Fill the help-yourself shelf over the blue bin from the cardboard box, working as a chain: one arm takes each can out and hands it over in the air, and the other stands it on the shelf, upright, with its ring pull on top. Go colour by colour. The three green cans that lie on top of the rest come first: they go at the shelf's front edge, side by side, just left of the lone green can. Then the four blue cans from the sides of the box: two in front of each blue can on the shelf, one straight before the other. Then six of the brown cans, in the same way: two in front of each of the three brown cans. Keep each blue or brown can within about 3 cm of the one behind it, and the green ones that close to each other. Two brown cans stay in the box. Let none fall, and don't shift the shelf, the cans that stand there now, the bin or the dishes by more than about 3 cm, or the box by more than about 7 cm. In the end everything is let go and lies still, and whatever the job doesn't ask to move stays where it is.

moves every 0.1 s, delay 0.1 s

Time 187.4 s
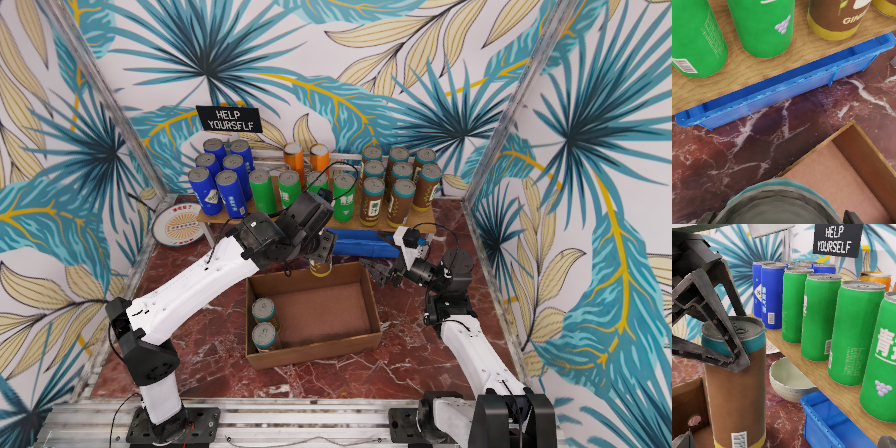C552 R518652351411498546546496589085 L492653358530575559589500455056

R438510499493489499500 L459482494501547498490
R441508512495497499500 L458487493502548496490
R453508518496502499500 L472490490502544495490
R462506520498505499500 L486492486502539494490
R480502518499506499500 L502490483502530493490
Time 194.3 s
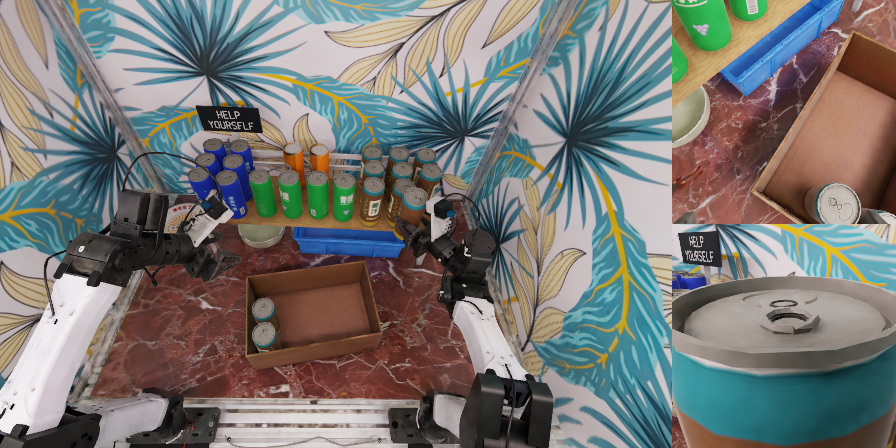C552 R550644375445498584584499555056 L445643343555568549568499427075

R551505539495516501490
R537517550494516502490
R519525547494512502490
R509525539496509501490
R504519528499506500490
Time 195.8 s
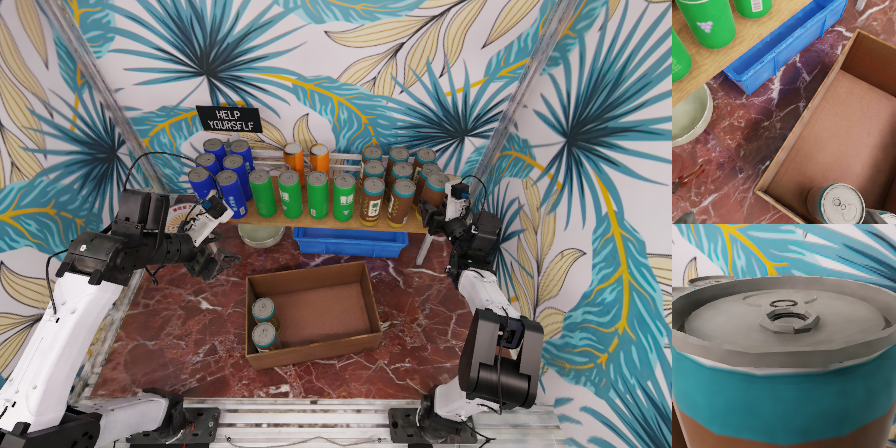C552 R564652395461501592592500539056 L445644343554568550568499427075

R500502501
hold
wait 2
R499507501
R499515502
R499521502
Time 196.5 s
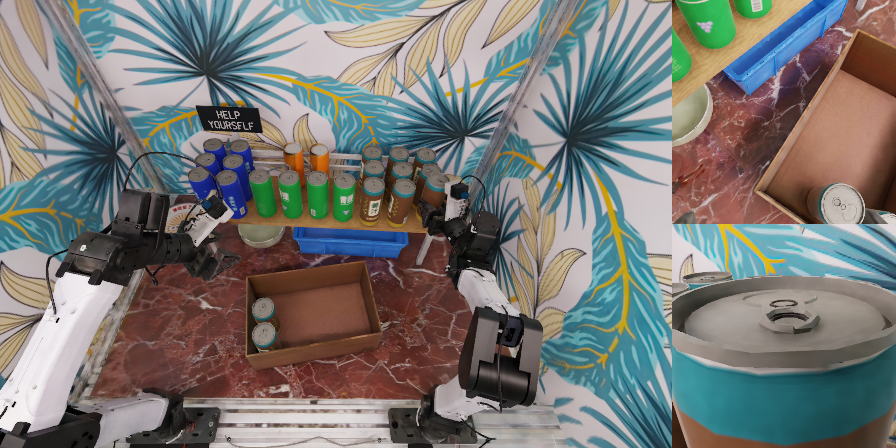C552 R564653396462501592592500538056 L445644343554568550568499427075

R500527501
R500528498
R499528496
R499521496
R499515496
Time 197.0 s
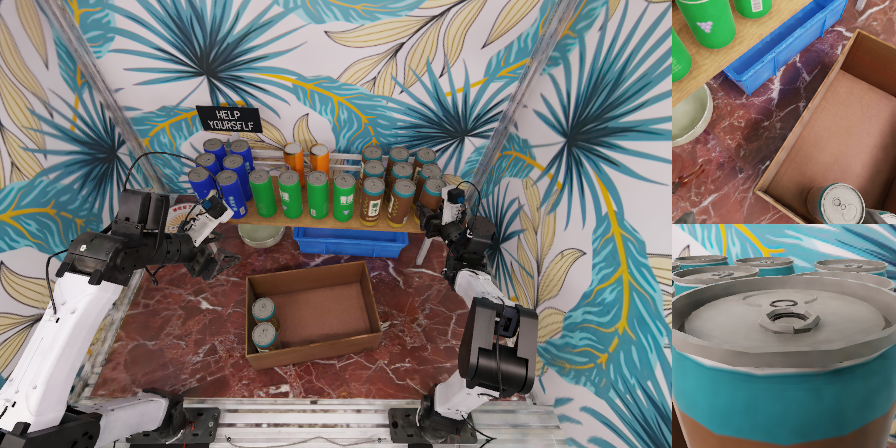C552 R564659397462501592592500538056 L445644343554568550568499427075

R499512496
R499513496
R499514496
R500513497497501501490
R500508498498501501514
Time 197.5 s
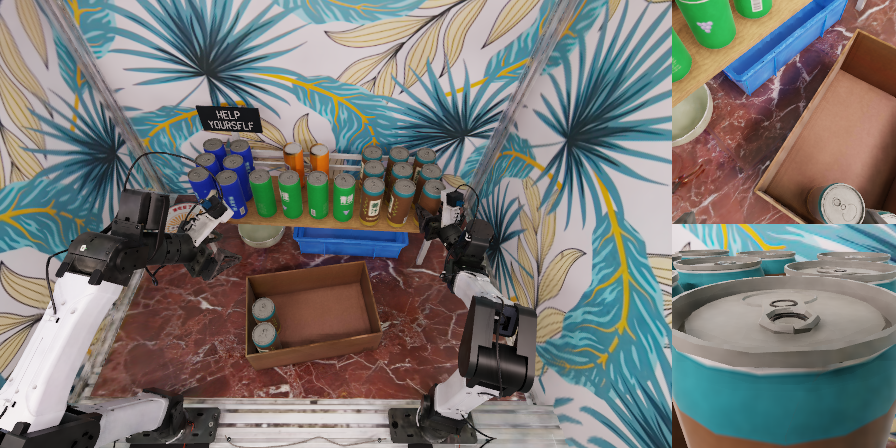C552 R564660397462500592592500538056 L445644343554568550568499427075

R500508499498500500513
R500508499497500500510
R500514499494500501500
R500515499494500501500
R500514499494500501500
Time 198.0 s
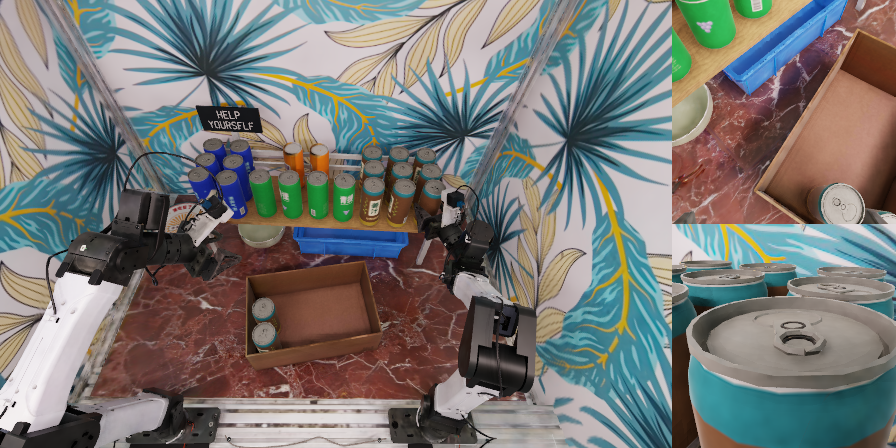C552 R564659397462497593593498538068 L445644343554568550568499427075

R500512500495500501500
R500508500496500501500
R505505488
R509503476
R515498458
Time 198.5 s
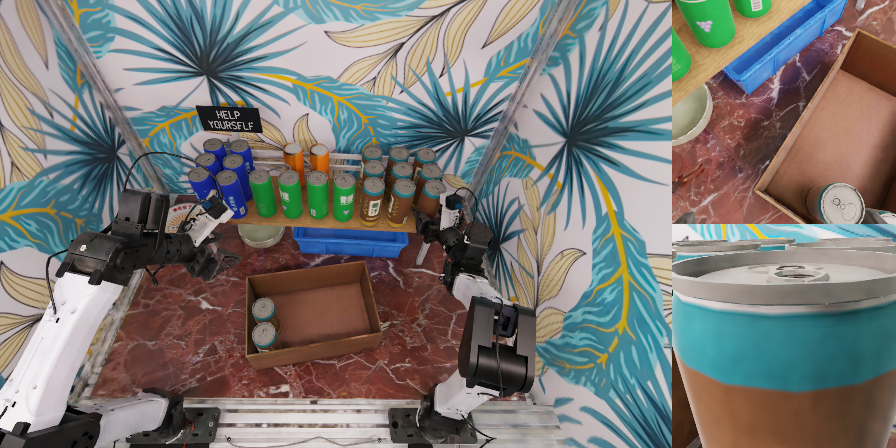C552 R564664395462503593593502538068 L445644343554568550568499427075

R522488446
R524482434504498499500
R524482427503497499500
R517486437502495499500
R509492449500494500500
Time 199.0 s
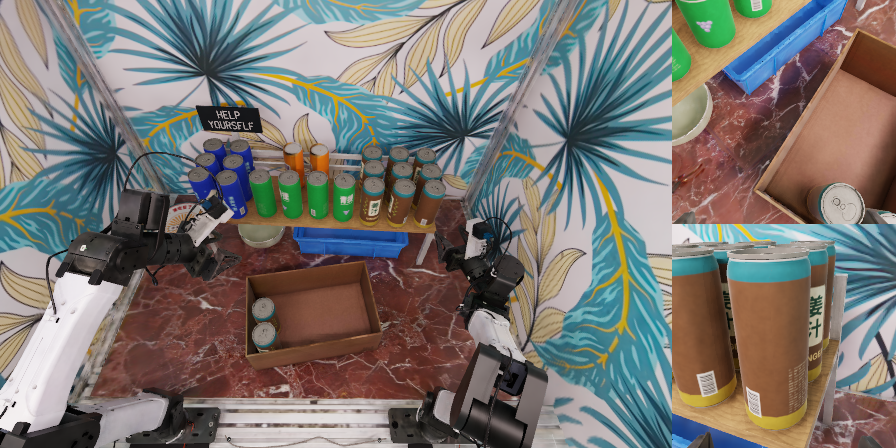C552 R576660371468501595595500532068 L445644343554568550568499427075

R499499472498493501500
R495505486497493502500
R495505495498495502500
R497504498498497502500
R499504499499498502500
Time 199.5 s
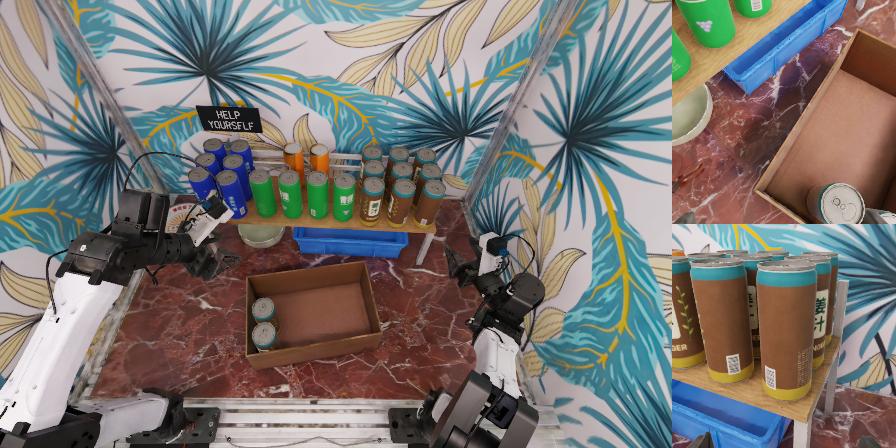C552 R577658362464500593593499536068 L445644343554568550568499427075

R500502499
R501502499
hold
hold
hold
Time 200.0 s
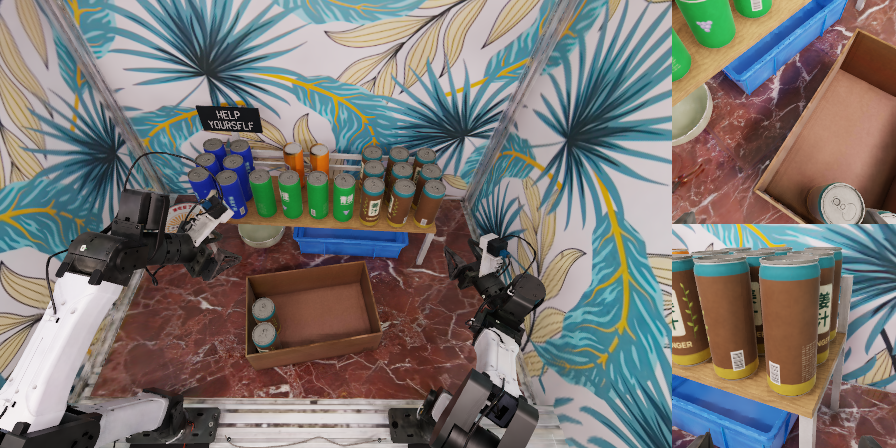C552 R577659362462501593593502538068 L445644343554568550568499427075

hold
hold
hold
hold
hold
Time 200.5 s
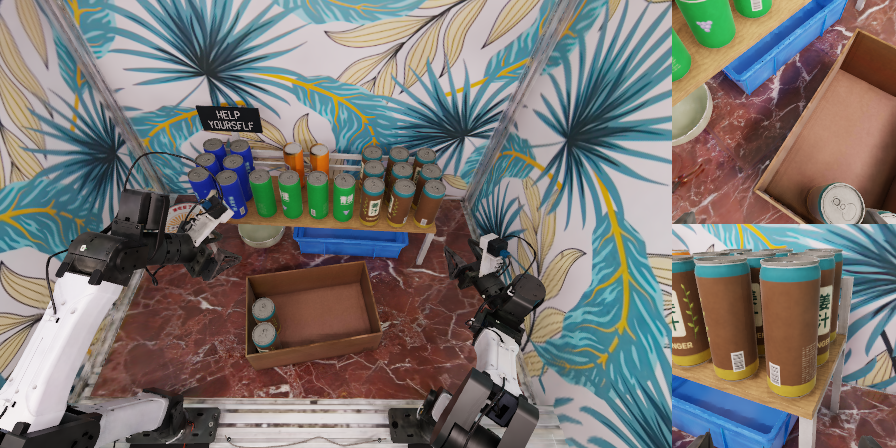C552 R577659362462500593592501538068 L445644343554568550568499427075

hold
hold
hold
hold
hold
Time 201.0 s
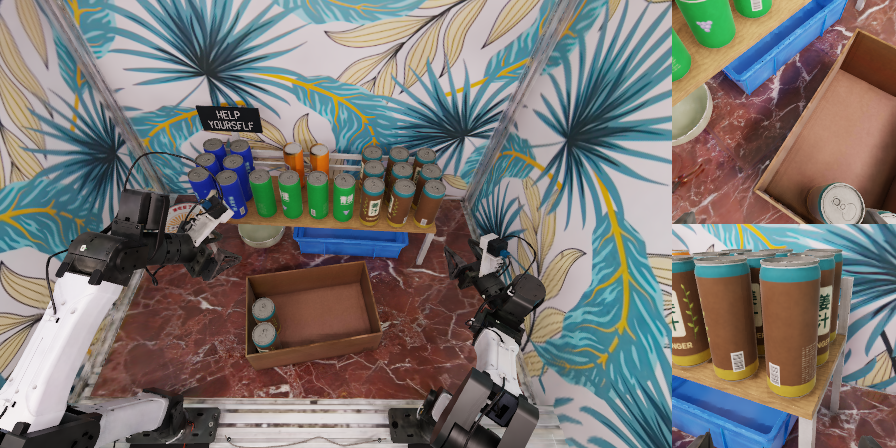C552 R577659362462500593593501538068 L445644343554568550568499427075

hold
hold
hold
hold
hold
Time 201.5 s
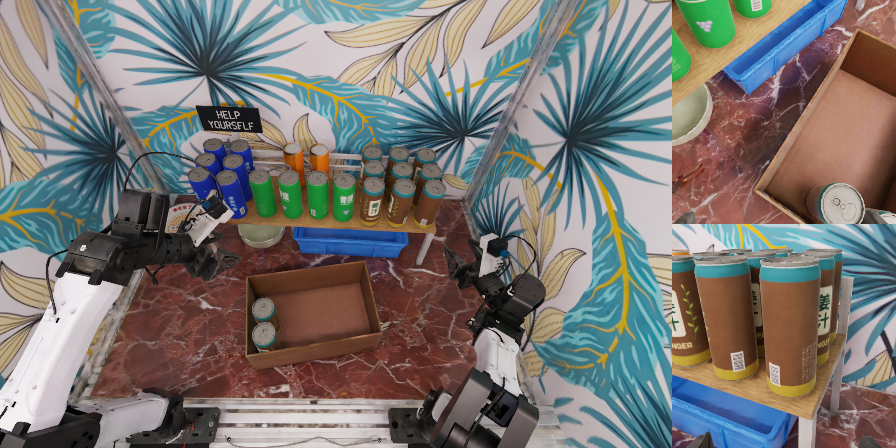C552 R577659362462500593593501538068 L445644343554568550568499427075

hold
hold
hold
hold
hold
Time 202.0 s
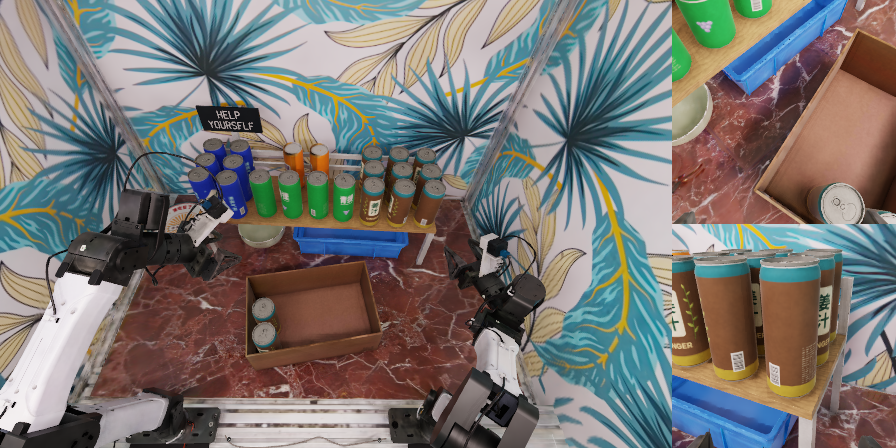C552 R577659362462500593593501538068 L445644343554568550568499427075

done
